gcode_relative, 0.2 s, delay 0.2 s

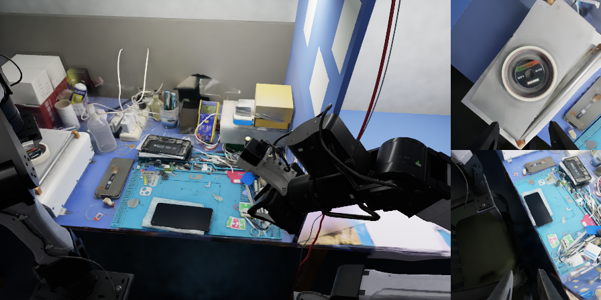R 81 -84 267, 25 65 -72, 93 -38 -1, 28. L 252 506 193, 23 28 -93, 65 -76 -7, 55. Camera -245 -62 709, 72 8 -69, 11 -99 0

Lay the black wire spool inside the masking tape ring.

T1 G91 G1 X0.0 Y0.0 Z0.0 A0.0 B0.0 C0.0 S28.2
T2 G91 G1 X0.1 Y0.4 Z0.2 A-0.2 B-0.1 C0.0 S54.1
